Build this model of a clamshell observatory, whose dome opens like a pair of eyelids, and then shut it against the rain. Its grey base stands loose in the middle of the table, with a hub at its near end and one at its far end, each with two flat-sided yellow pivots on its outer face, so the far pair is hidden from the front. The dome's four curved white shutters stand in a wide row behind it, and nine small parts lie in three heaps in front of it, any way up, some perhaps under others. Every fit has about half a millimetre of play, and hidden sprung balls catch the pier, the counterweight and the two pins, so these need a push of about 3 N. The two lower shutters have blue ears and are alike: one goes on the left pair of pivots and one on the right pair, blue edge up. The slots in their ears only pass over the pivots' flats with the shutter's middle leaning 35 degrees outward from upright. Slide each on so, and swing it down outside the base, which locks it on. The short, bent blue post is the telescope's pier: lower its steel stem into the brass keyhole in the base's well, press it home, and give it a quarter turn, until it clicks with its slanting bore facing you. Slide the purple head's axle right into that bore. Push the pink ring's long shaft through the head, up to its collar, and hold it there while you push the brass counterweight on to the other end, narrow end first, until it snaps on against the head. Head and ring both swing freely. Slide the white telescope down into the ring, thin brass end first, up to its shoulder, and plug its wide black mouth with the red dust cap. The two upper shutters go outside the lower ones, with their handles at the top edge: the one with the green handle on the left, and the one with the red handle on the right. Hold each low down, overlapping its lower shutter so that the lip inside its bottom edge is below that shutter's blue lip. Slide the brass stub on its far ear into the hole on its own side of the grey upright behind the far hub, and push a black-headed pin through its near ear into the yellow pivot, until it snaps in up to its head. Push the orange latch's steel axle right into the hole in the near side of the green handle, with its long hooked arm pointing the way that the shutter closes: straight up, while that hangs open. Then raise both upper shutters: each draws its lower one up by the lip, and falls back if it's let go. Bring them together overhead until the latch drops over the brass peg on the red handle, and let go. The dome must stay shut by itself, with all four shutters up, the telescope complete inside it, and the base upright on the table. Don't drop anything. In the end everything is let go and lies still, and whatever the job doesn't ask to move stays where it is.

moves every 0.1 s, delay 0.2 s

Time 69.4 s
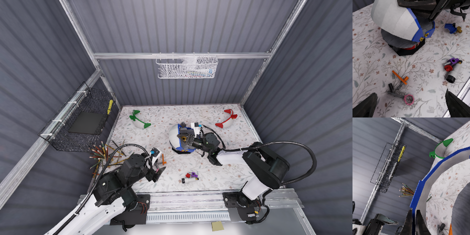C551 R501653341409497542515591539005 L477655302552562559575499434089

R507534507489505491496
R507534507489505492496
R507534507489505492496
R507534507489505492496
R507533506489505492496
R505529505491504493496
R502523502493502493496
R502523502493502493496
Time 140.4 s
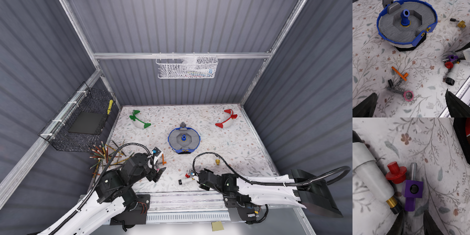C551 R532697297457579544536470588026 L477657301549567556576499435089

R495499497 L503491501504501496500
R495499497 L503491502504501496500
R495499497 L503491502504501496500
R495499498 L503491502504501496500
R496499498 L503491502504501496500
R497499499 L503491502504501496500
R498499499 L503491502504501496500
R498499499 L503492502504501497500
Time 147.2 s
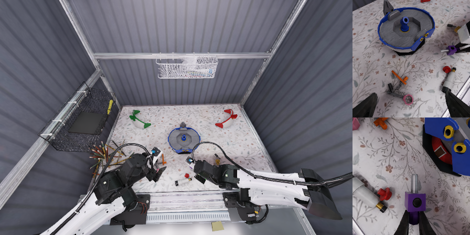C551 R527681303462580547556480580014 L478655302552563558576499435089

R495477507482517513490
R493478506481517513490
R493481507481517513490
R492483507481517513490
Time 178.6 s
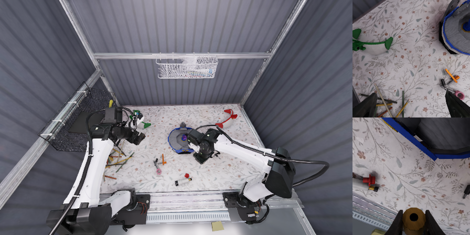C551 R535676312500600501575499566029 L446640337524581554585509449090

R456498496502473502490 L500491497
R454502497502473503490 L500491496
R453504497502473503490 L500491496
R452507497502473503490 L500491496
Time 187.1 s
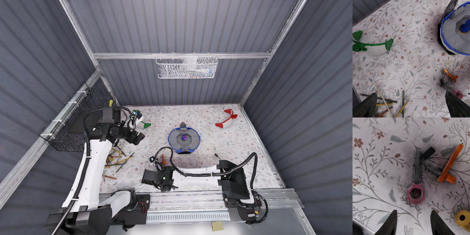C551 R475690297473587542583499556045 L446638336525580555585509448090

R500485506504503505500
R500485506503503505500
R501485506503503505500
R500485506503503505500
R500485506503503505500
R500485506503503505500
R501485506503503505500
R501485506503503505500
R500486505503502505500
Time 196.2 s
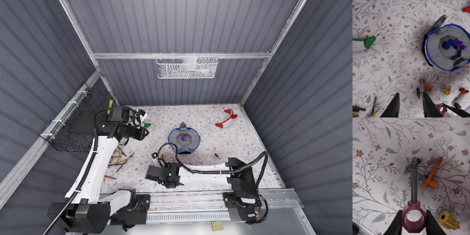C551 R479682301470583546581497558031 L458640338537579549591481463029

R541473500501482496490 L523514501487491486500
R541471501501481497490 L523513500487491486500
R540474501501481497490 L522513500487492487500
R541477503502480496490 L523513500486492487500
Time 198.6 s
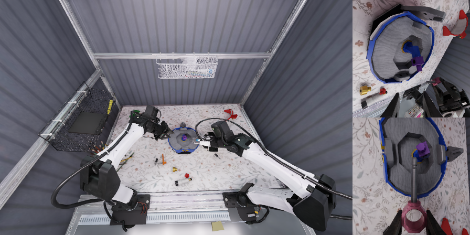C551 R539661336455577545505452588031 L493653342565574518561435545029

R492506525517479499490 L522507499484493494500
R491502521515482501490 L519507498488495495500
R492502517513485501490 L516507498492497496500
R492503512511487502490 L514507498494498497500
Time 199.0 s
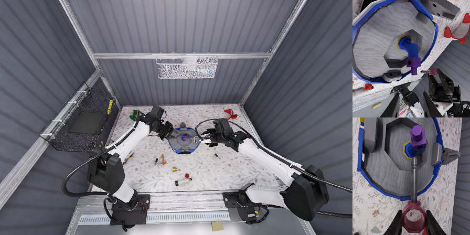C551 R540665345452574547489442581031 L499656343568572512554439559029

R492503508509489502490 L512508497495499498500
R493503507507490502490 L510511496495500499500
R494502506507492502490 L509513495494500500500
R495502506506492502490 L509513495494500500500
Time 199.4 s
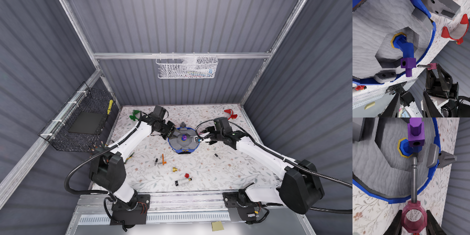C551 R539667351449571548479435573031 L503656344570570512550439562029

R495502506506492502490 L509514494494500500500
R495502504505493503490 L507512494495500500500
R494500501504494503490 L505511494495500500500
R494498498503495504490 L503512494495500501500
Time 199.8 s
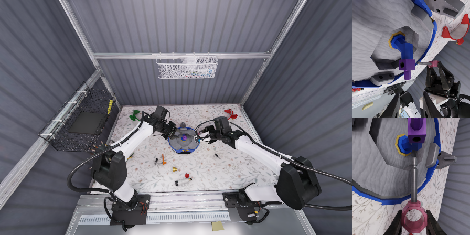C551 R539668354448570549475433570031 L505657344571570512549440563029

R494499497502496504490 L502512493495501501500
R495499497502496504490 L502512493495501501500
R495500496501497504490 L502512493495501501500
R496500496501497503490 L502512492495501501500
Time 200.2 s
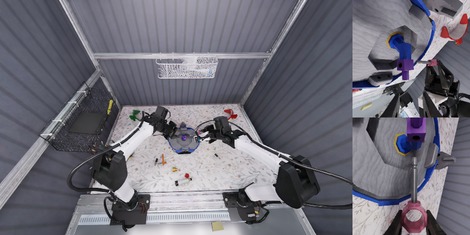C551 R539668355447569549474431568031 L506657345571569512548439563029

R496500496501497503490 L502512492495501501500
R496500496501497503490 L502512492495501501500
R496500496501497503490 L502511493495501501500
R496500496501497503490 L502512492495501501500
R496500496501497503490 L501511493495501501500
R496500496501497503490 L501509493496500501500
R497498497501498503490 L501508493496500501500
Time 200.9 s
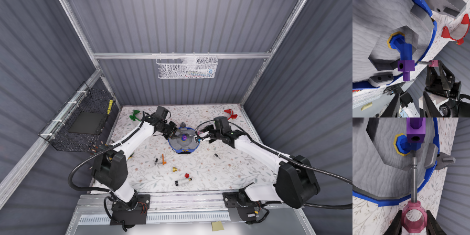C551 R539668355446568549474431568031 L506658345571570511549440564029

R498496499502498502490 L501508493496500501500
R499495500 L501508494496501501500
R499496500 L501507494497501501500
R500496500 L501507494496501501500
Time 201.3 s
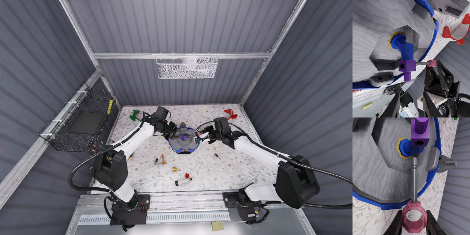C551 R538669354444568548474431567031 L506658344571570511549440564029

R500497500 L501507494496500501500
R500497499 L501507494496500500500
R500497499 L501507494496500500500
R500497499 L501507494497501501500
R500497500 L501507494497501501500
R500496500 L501507494497501501500
R500497500 L501507494497501501500
R501497500 L501507494497501501500
R498496499 L501510492495501501500
R495496499502500502490 L501512490494501501500
R492496499 L501512490494501501500
R491495499502500502490 L501512490494501501500
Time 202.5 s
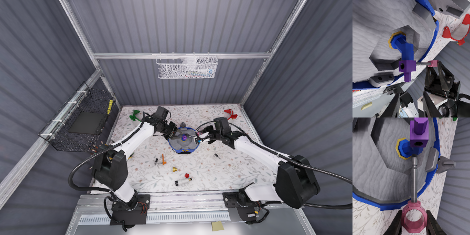C551 R538668354444567548474430567031 L506658344571570511549441564029

R491495499 L501509492495501501500
R494496499 L501508493496501501500
R497497500 L500506495497500501500
R497497500 L500504496
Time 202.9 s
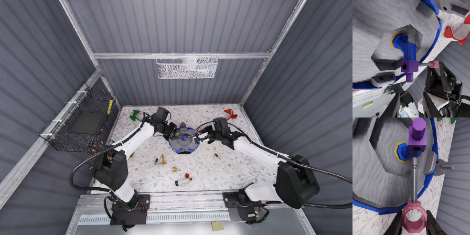C551 R536668354442566548474429566031 L506659344571570510549442565029

R498497500 L506508497499500500500
R498497500 L511510497
R498497500 L512511498
R498497500 L511511500
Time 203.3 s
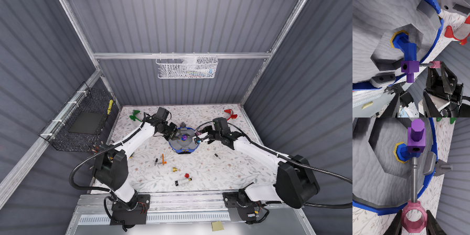C551 R536668354442566549474429565031 L507660343571570509549442565029

R498497500 L509511502
R498497500 L506511502
R499497500 L505511502
R500497501 L504511503501498502500
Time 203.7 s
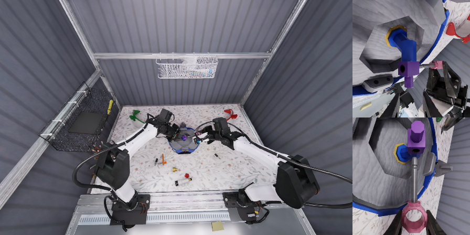C551 R536668354442566548475429566031 L511662343572569508549441564029

R501497501 L503511502501498502500
R501497501 L504511502501498502500
R501497501 L504512503500498502500
R501497501 L503511503500498502500
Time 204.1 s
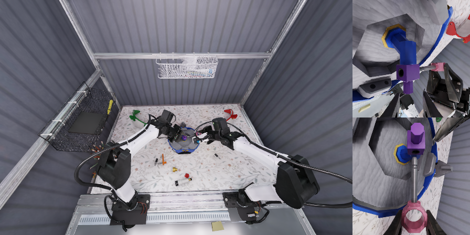C551 R535668353442566549475429566031 L513663343572569508549441564029

R500497501 L501509503500498503500
R500498501 L500507502500498503500
R500498501 L499506502
R500498501 L499506502
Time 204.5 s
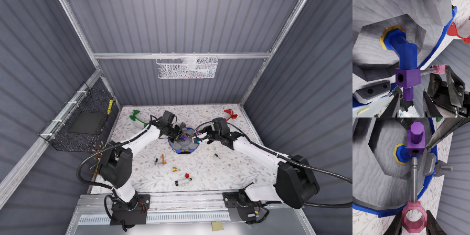C551 R535668354443566549475429566031 L514665343572569509549441564029

R500498500 L499505502
L499505502
L499505502
L499505502
L499505502
L499504501
L499503501
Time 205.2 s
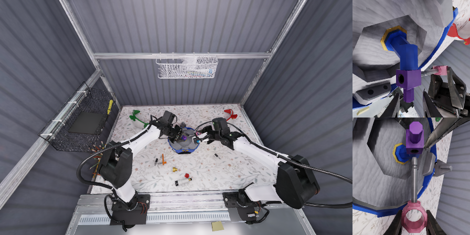C551 R535668354443565549475429566031 L514665343571570509549441565029

hold
hold
hold
L500501500500500500480
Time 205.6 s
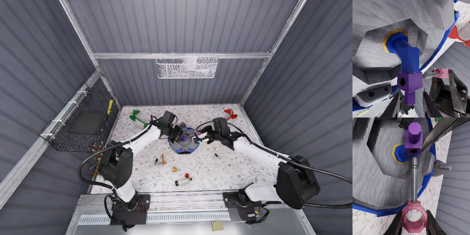C551 R535667354442565549475429565031 L514666343570570510549442565029

L500501500500500500480
L500501500500500500489
hold
hold
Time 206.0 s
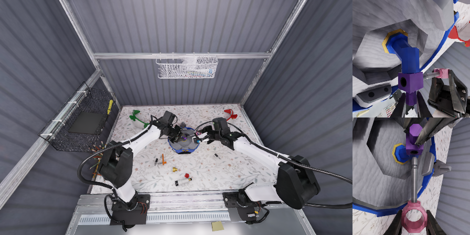C551 R535667354443565549475429565031 L514666344570570510549442565013

hold
L499502501500500501504
L497504502500499501500
L498504502
L498504502
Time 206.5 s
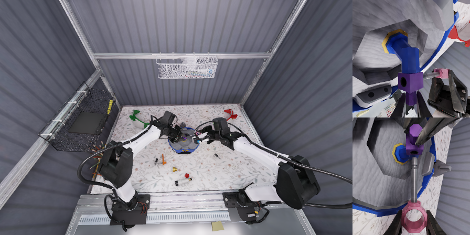C551 R535667354443565549475429565031 L514666344570570510549442565013

L498504502
L498504502
L498504502
L498504502
L498504502
L498504502
R499500500 L498504502
R497501500 L498504501
R496501500 L499504501
R496501500 L499504501
R496502500 L499503501
R496502500499500501490 L498504501
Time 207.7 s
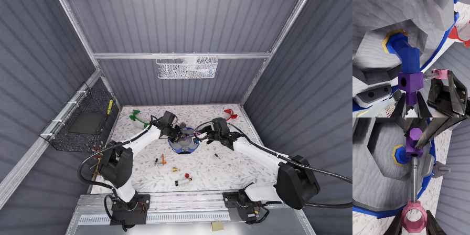C551 R535667353442565549475428565031 L514666344570570510549442565013

R497503501 L498504501
R498503501 L498504502
R498503501 L498504501
R498503501 L499504501
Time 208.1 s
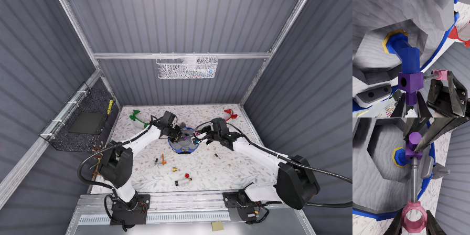C551 R534667353442565550475428565031 L514666344570570510549442565013

R498503501 L499504501
R498503501 L499504501
R498503501 L498504501
R498503501 L498504501
R498503501 L498503501
R499502500 L499503501
L499504501
L499503501
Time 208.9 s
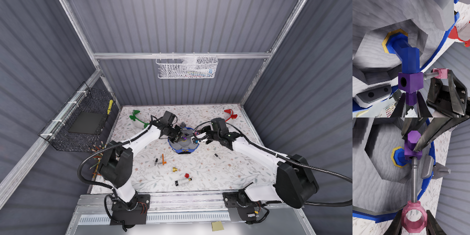C551 R534668354442565550476428565031 L514666344570570510549442565013

L498504501
R496500498 L498503501
R493500497499498501490 L498504502
R491500496499497501490 L499504501
R489500495499497502490 L499503501
R486500494499497502490 L499503501
R485500494499497502490 L498504502
R489499496 L498504502
R490499496 L498504501
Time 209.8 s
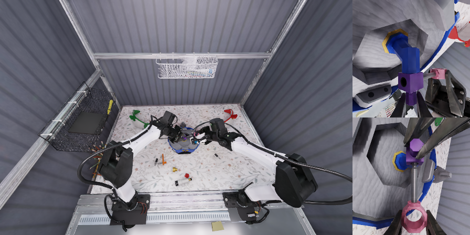C551 R531668353441565548475429565031 L514666344570570510549442565013

R489499496 L499504501
R489499496 L499504501
R489499496 L499503501
R489498496 L498504502
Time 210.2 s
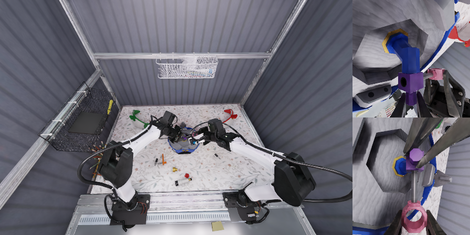C551 R529669352441564548476429565031 L514666344571570510549442565013

R490498496 L498503502
R489498496 L498503502
R489498496 L499503501
R489498496 L499504501
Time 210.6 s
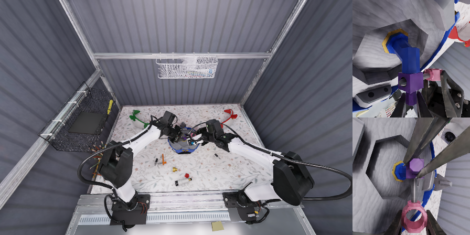C551 R527669352440564548476428565031 L514666344571570510549442565013

R489498496 L499503501
R488498496 L498503502
R489498497 L498503502
R489498496 L498503502
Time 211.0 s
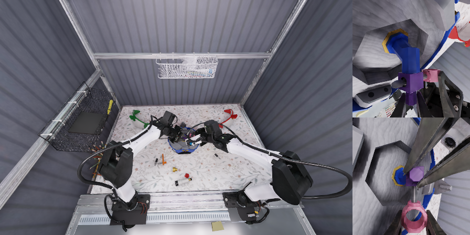C551 R524669351440564549476428565031 L514666343571570510549442565013

R489498496 L499503501
R490497497 L499503501
R489497497 L499503501
R488497497 L498503502
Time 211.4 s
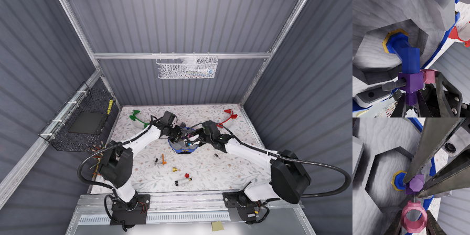C551 R522670350440564548476428565031 L514666343571570510549442565013

R489497497 L498503502
R491497497 L499503502
R494496497 L499503501
R494497497 L499503501
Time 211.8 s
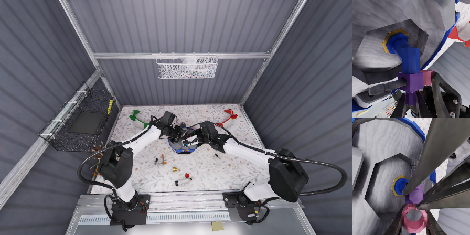C551 R520670350440564548476428565031 L514666343571570510549442565013

R500500500500500500490 L498503502
L498503502
L498503502
L499503501
L499503501501500501514
L499503501501500501514
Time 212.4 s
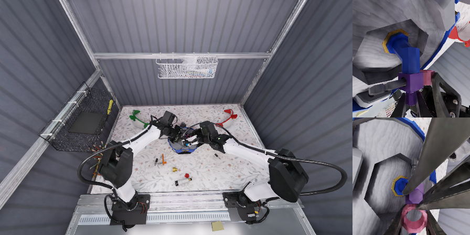C551 R519670350440564548476428565031 L514666343571570510549442565013

L499503501501500501510
L499500501
hold
hold
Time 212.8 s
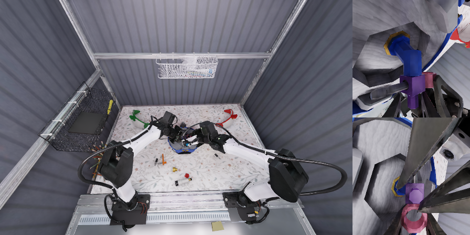C551 R519670350440564548476428565031 L514667344570571510549442565026

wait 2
L491493500
L484485499
L476480499502501501500
L470474499504502501500
L467472500509505501500
L467472498514509501500
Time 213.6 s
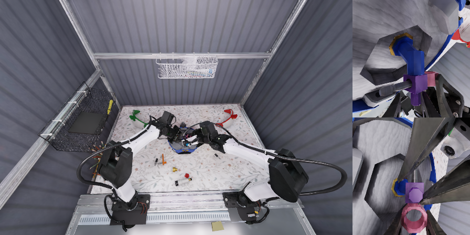C551 R519670350440564548476428565031 L512667343570571509550443565026

L473473496519514500500
L476476494521517500500
L478482490521519501518
L479487487521520501518
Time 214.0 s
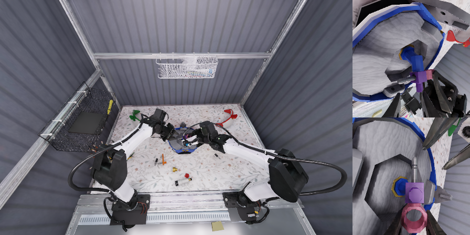C551 R519670350440564548476428565031 L500663346568572515555437554026

L481489485521521501510
L483487485521521500500
L486487485522522499500
L488488484522522499500
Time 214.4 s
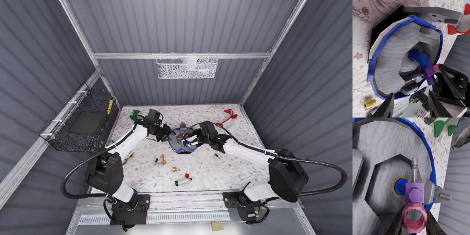C551 R519670350440564548476428565031 L493663344566573517566432532043

L489490483522522499500
L491490483522522499500
L493490483523522499500
L494490483523523499500
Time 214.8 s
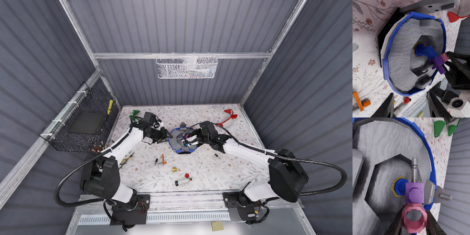C551 R519670350440564548476428565031 L488665341567572518572431507043

L495491483523523498500
L496492484524523498500
L498494482523523498500
L500494482523523498500
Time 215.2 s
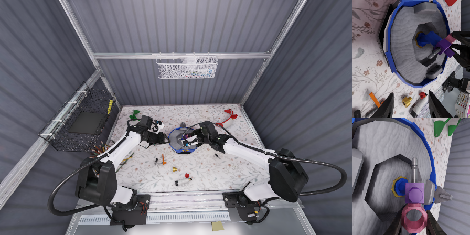C551 R519670350440564548476428565031 L485667336568572517574435481043

L501494483524523497500
L502495483524523497500
L503496482523523497500
L504496481523523497500
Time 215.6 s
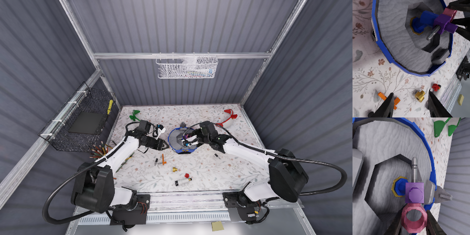C551 R519670350440564548476428565031 L484671330569571516569443456043

L506497480523523496500
L507498479522524496500
L509498479522524496500
L510498479522525495500
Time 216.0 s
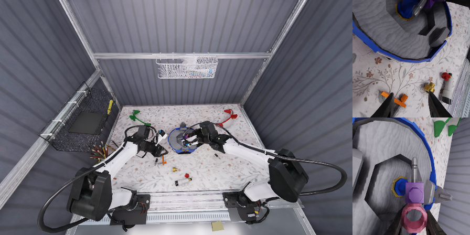C551 R519670350440564548476428565031 L483675324570570514559454434043

L511499477522525495500
L512500477521525494500
L513501477521525494500
L514501477521525494500
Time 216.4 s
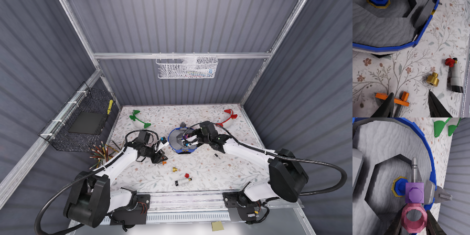C551 R519670350440564548476428565031 L484679318571569511544467416043

L514500478519524493500
L514498480518522493500
L513496484515520493500
L512494486513517493500
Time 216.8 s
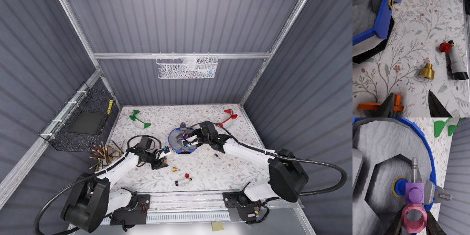C551 R519670350440564548476428565031 L486685310573568505525481405043

L511493489510514493500
L510493489508512493500
L510493489506511493500
L510493488505510493500
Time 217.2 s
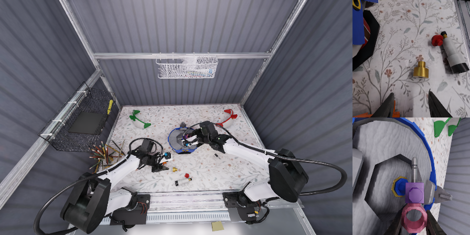C551 R519670350440564548476428565031 L487687307574568503512491401043

L510493488505510493500
L509493489504509493500
L508491492503507493500
L508489494501505494500
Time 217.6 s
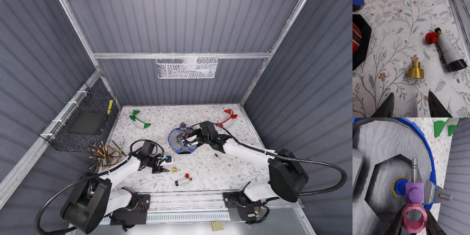C551 R519670350440564548476428565031 L488689305574567500503497400043

L507489495500504494500
L507489495500504494500
L506489495500503494500
L506489495500503494500
